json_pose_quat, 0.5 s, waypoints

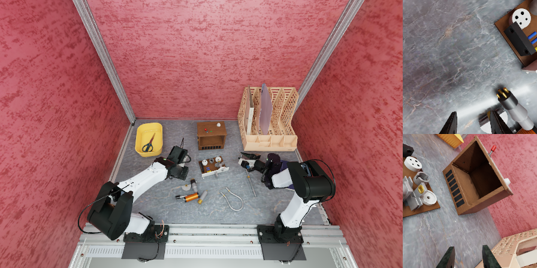R 374 -172 92, 68 69 -24, 57 -29 77, 31. L 275 162 79, 34 -16 -93, -32 -95 5, 38. Camera -119 63 891, 63 -1 -77, 0 -100 1
{"right": {"position": [0.374, -0.172, 0.092], "rotation": [0.038, 0.517, 0.593, 0.617], "gripper": 0.031}, "left": {"position": [0.275, 0.162, 0.079], "rotation": [0.053, 0.969, -0.156, 0.186], "gripper": 0.038}}

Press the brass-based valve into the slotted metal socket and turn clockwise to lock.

{"right": {"position": [0.376, -0.109, 0.072], "rotation": [0.056, 0.277, 0.771, 0.570], "gripper": 0.030}, "left": {"position": [0.198, 0.048, 0.073], "rotation": [0.033, 0.957, -0.255, -0.137]}}
